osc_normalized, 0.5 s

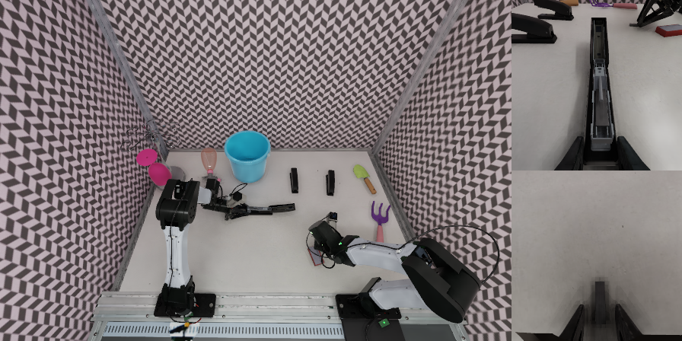R 239 -213 16, 58 -14 -80, -22 -98 1, 30. L 365 112 13, 0 -93 -38, -100 0 2, 31. Camera -120 53 885, 64 2 -77, 1 -100 -2

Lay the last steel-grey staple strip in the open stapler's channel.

[0.002, -0.006, 0.001, -0.002, -0.010, -0.006, 0.38, 0.000, 0.000, 0.000, 0.000, 0.000, 0.000, 0.59]
